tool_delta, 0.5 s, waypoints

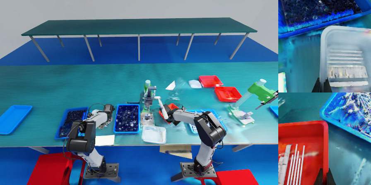R 306 818 459, 55 72 43, 56 6 -82, 6. L -344 807 410, -67 72 19, 22 -4 97, 6. Camera 876, -1 74 68, 100 1 0

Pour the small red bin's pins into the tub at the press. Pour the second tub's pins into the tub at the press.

R527481477508502507494 L528519479493503491494
